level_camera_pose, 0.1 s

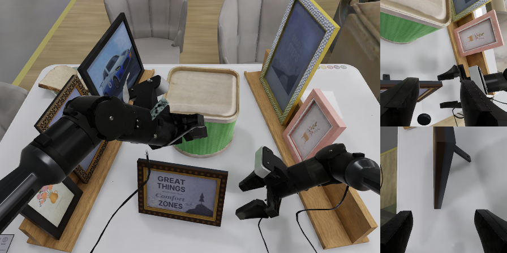R 120 618 319, -77 63 -3, 21 30 93, 70. L -9 429 359, 56 70 44, 82 -54 -20, 43. Camera 706, -1 75 67, 100 1 0
R530654330423563497521530593070 L498607340556570544582446480043

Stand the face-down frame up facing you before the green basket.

R534655332425566502526527593070 L498607340556570544582446480044
